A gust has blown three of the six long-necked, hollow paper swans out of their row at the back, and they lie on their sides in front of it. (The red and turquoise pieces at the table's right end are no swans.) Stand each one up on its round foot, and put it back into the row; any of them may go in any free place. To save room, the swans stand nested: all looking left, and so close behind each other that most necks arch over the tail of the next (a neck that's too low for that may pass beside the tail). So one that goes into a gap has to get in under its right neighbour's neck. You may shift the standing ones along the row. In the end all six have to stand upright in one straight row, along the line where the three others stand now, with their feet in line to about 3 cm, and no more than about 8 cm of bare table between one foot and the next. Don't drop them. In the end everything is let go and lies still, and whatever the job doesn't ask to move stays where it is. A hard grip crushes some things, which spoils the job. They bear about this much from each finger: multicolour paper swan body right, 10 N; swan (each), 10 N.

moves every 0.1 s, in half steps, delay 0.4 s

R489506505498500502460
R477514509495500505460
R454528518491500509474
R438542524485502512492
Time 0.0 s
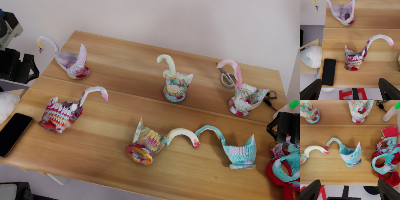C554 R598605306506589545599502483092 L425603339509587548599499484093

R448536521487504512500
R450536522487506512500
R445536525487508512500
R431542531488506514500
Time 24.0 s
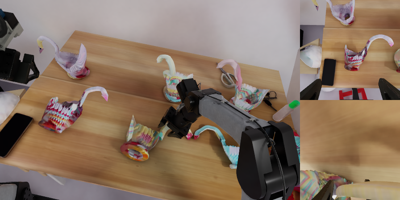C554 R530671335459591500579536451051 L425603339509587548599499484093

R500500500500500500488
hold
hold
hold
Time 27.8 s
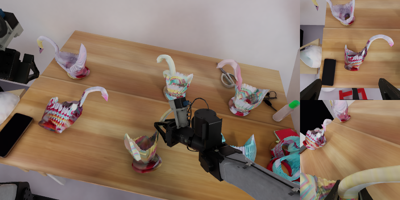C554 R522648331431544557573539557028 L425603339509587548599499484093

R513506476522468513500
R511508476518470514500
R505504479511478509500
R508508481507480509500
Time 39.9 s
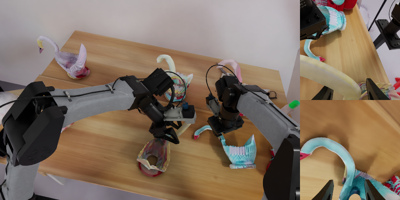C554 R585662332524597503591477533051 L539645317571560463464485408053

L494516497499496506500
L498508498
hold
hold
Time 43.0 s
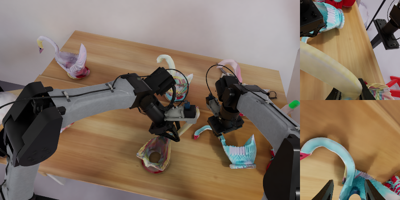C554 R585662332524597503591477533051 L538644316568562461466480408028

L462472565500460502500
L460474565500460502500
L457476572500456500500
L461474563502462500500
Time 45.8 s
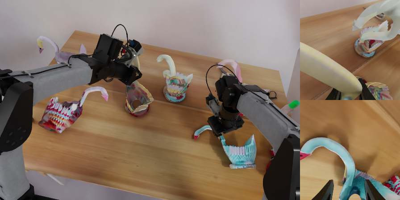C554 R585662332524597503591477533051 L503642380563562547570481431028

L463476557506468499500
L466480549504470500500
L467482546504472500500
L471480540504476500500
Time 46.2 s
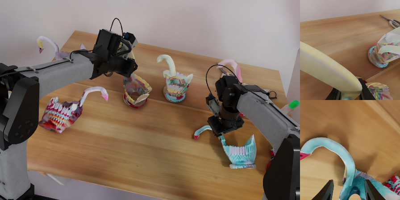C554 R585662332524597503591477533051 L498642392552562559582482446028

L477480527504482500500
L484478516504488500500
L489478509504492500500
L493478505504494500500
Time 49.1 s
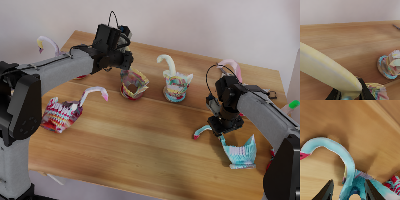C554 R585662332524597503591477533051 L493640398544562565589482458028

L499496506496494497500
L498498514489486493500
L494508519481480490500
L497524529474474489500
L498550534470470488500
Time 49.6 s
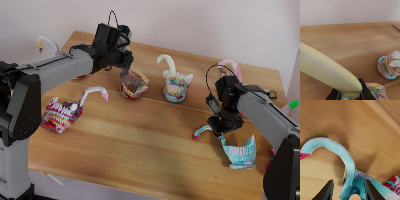C554 R585662332524597503591477533051 L494639398544561566589481458028

L500578536464470488500
L502592534460468487500
L504590534464470488500
L504582532468470488500
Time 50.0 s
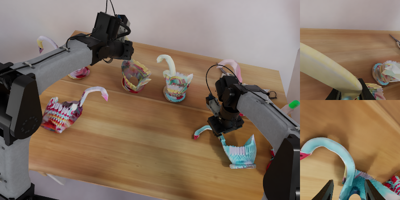C554 R585662332524597503591477533051 L494631401542560568591474467028

L505582526472474489500
L505586522473478491500
L502592516477484497500
L499594512480488498500
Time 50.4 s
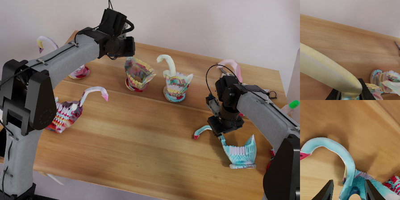C554 R585662332524597503591477533051 L494636407537567564592464484028

L497584506484492502500
L495574509491498505500
L495566509497500510500
L495572507502504516500
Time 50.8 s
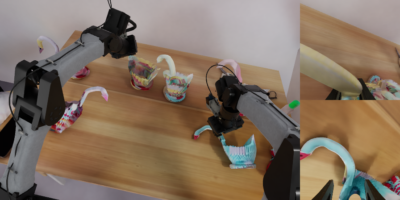C554 R585662332524597503591477533051 L495639410536569563590457495028

L492582501503508524500
L493584491506512530500
L498570486510514533500
L502554482512516533500
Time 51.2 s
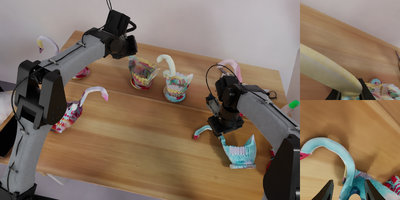C554 R585662332524597503591477533051 L495641412535568565590456498028

L502534480514516531500
L507522477513516527500
L511520474511514525500
L507524477507510523500
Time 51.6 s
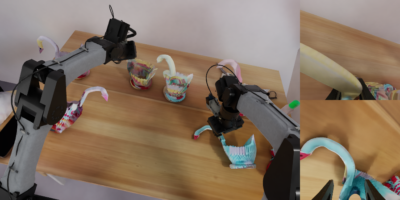C554 R585662332524597503591477533051 L494647415531564570593465491028

L503528479505508522500
L502532482500506516500
L500532482498506514500
L500530482495504511500
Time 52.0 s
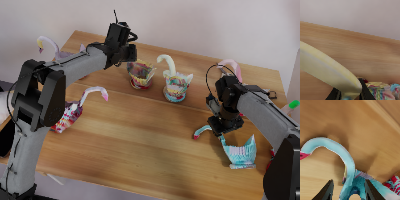C554 R585662332524597503591477533051 L494646414530560574595474483028

L502530482495504511500
L502530484495504509500
L504528485495504507500
L506524487495504505500
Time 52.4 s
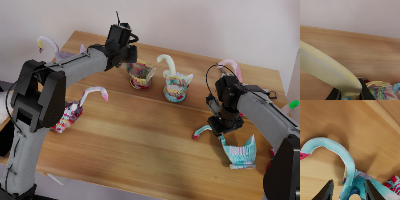C554 R585662332524597503591477533051 L494646414529558576596478480028

L507518491496502502500
L505514493
L500512496
L498508498
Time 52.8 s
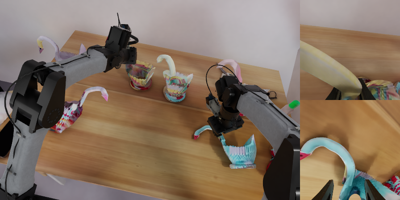C554 R585662332524597503591477533051 L494648413527560575596481480028

L500504500
L498504500
hold
hold
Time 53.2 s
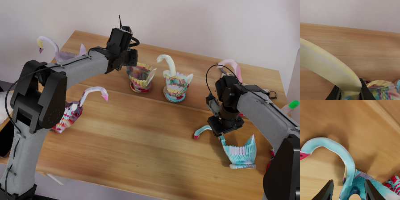C554 R585662332524597503591477533051 L495649412528561575596482479028

hold
R500500500500500500495 L500502500498500500527
R500500498498500500495 L500502500498500500527
L500502502500500500513
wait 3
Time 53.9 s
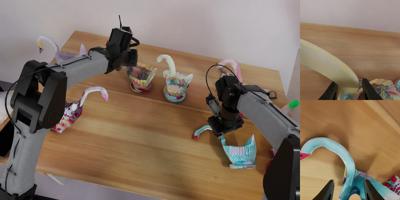C554 R585662332524597503591477533048 L494650412527561574596482479047

hold
hold
L495494491
L491488479
L480476454494502503500
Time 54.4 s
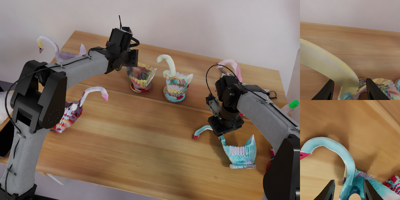C554 R585662332524597503591477534047 L494650412527561574596482479053

L472452439494504503500
L480444454
L474446455496506502500
L463468444485510508500
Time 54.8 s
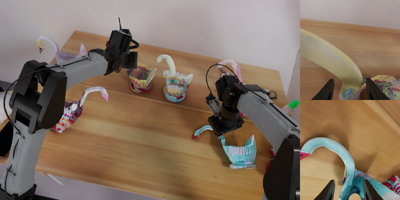C554 R585662332524597503591477533047 L493652409527563573596483480053

L451484433472516516500
L444478436470518516500
L458470467483514508500
L461454477489516505500
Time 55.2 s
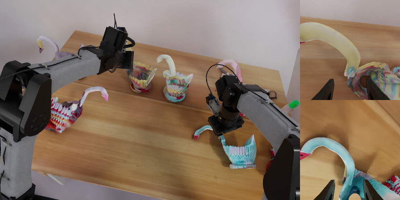C554 R585662332524597503591477533047 L489645401526567570597484479053

L457450465483518508500
L467452474489516505500
L463448478491516505500
L455454465483518508500
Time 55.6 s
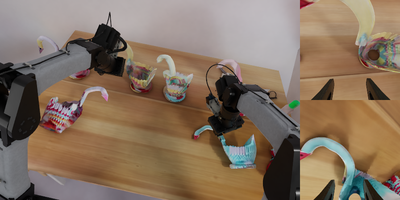C554 R585662332524597503591477533047 L480648389522583552597489476053

L465460474489516505500
L461460479489516505500
L453466463481518508500
L463472474487516506500
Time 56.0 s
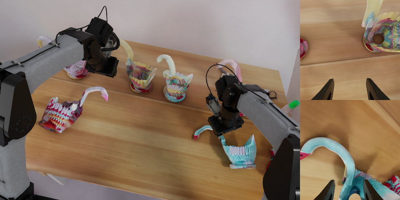C554 R585662332524597503591477534047 L473646381519591537595492471053

R502508502 L461484475485516508500
R504518501 L457496459475518511500
R504516500 L466496472481514508500
R508528501 L469512476481514508500
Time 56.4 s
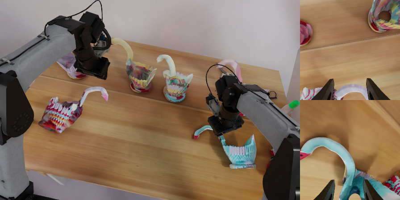C554 R585662332524597503591477534047 L465642374515596523594494466053

R510538501 L468528466475516513500
R509538495 L472530469477514511500
R510542485 L473534477481512510500
R512542484 L473538475481510512500
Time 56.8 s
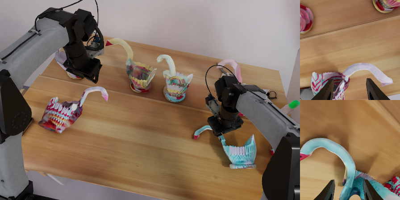C554 R585663333524597503591477534047 L459640367510599511591495460053

R514542486 L472542469478508515500
R516538484 L472542471478508515500
R516532484496504500500 L477538477481506512500
R514528482 L479538480483506510500
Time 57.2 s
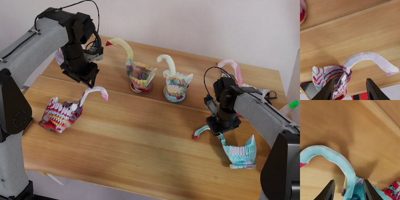C554 R585667335524597505591476534047 L456642362507600501589494454053

R512528482 L481536480483504510500
R512524482 L484532484485504508500
R512522484 L484532484485504508500
R512520482 L484532484485504508500
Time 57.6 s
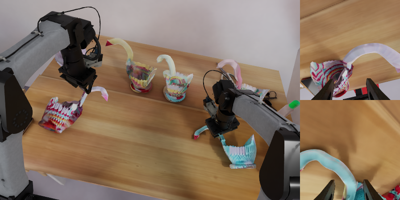C554 R585670335524597505591476534047 L453645358502600494587495452053

R512518484 L482532482485504510500
R512518482 L484528486487502508500
R512518484 L487524490489502507500
R508514487 L489522491489502505500
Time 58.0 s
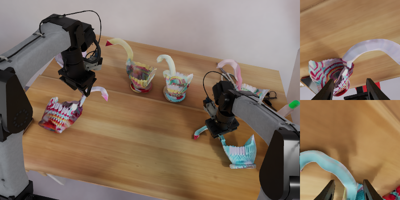C554 R586671335524597505591476534047 L452646356500600491587495450053

R503506494 L489522493489502505500
R501504496 L491522493491502505500
L491520495493500505500
L492514497494500503500
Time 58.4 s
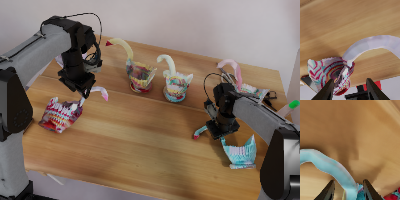C554 R587673333524597504591477533047 L452647355498599489586496450053

L494510497
L496506499
L496504499
hold
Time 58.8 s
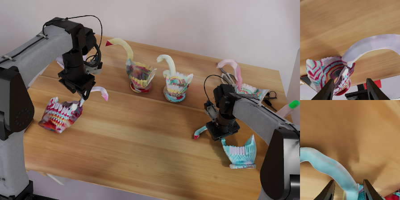C554 R587673333524597503591477533047 L451649354497599486586496449053

hold
hold
hold
hold
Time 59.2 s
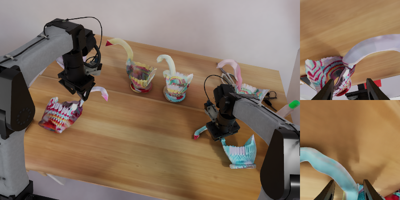C554 R587673333524597503591477533047 L451650354496599485586496449053

R500498500500500500472
R500498500500500500472
R500498500500500500487
hold
hold
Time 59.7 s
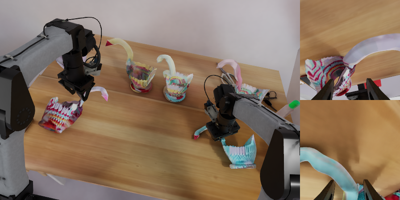C554 R587673333524597503591477533040 L450650354496599485586495450053

hold
hold
hold
hold
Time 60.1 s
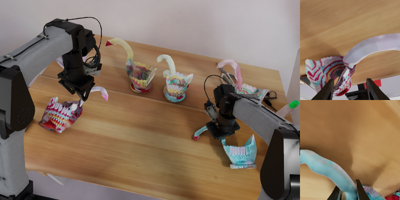C554 R587673333524597503591477533022 L450650354496599485586495450053

hold
R498486502
R498476502502498500500
R495458509510494501500
R492442517518492502500
R487428522531486504500
R483422522537482505500
R478430521541476507500
R476440519539474507500
R476446515539472507500
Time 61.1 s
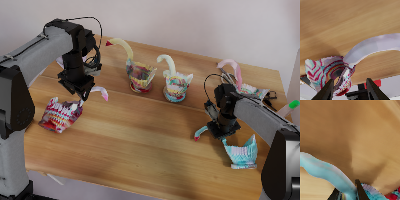C554 R587671333523597506591477535022 L450650354496599485586495450053

R474448515539472507500
R474450515539472507500
R476450515541472507500
R476454515539472509500
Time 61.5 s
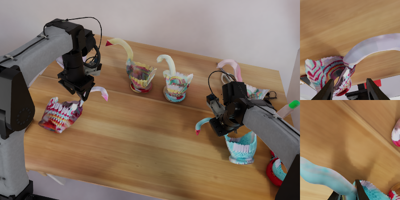C554 R584662337518594529588472538021 L450650354496599485586495450053

R473456513539472509500
R471456514539472509500
R469456512541472509500
R471456512541472509500
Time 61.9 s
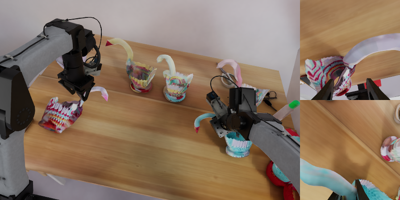C554 R582657340510587549584466542021 L450650354496599485586495450053

R471454512541470509500
R471454512539470507500
R467452510539470507500
R467452508539472507500
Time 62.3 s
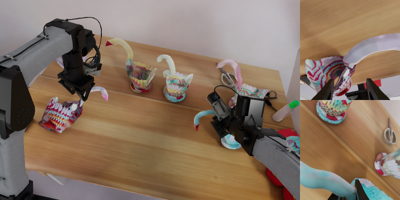C554 R578652344498572570580460544021 L450650354496599485586495450053

R468452506537474507500
R472456505533476506500
R476458505529478506500
R478466503525480505500
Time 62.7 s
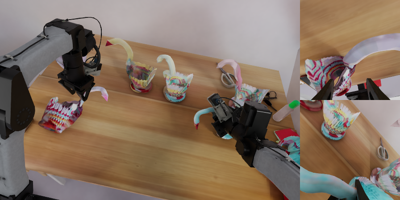C554 R576648347488557581577454544021 L450650354496599485586495450053

R480476500519482504500
R482486500515486504500
R484492502510488503500
R488498499506490503500
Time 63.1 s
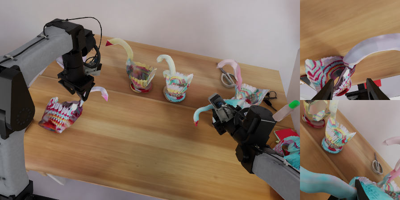C554 R573642349477540589574448542021 L450650354496599485586495450053

R492498499504494501500
R494496499
R496496500
R496496500
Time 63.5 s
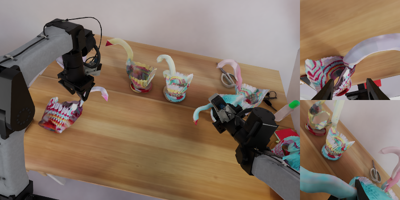C554 R571639350471531591572445542021 L450650354496599485586495450053

R496498500
hold
hold
hold
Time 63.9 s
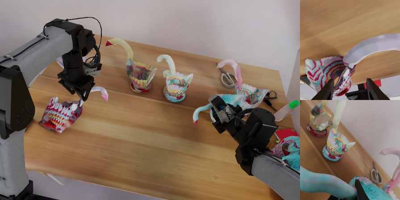C554 R571639350469530590572445543021 L450650354496599485586495450053

hold
R499502506498502500500
R500504514496506502500
R500510534495514505500
R502510552495522507500
R502502578495528507500
R504488596497532508500
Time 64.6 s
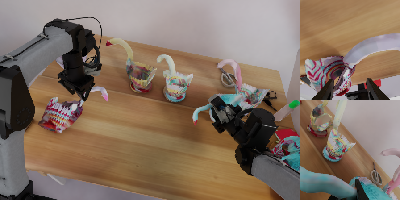C554 R570639350468530590572445543021 L450650354496599485586495450053

R506480584501528508500
R510482583497530508500
R509484588495532509500
R505478574499526506500
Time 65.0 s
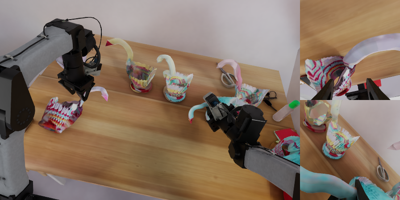C554 R570646354473535589575450543021 L450650354496599485586495450053

R505476572501526508500
R507478572499526508500
R504478562501522506500
R503480554501520506500
